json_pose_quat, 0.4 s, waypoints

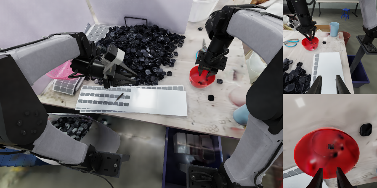R 403 -190 80, -5 -4 -100, -32 -95 6, 25. L 287 97 191, -1 -95 -30, -100 1 1, 26. Camera 56 5 553, 43 13 -90, 13 -99 -8
{"right": {"position": [0.403, -0.190, 0.080], "rotation": [0.025, 0.986, -0.161, -0.020], "gripper": 0.025}, "left": {"position": [0.287, 0.097, 0.191], "rotation": [0.423, 0.571, -0.570, 0.414], "gripper": 0.026}}

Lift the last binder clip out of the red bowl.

{"right": {"position": [0.405, -0.193, 0.036], "rotation": [0.012, 0.980, -0.198, -0.005], "gripper": 0.024}}
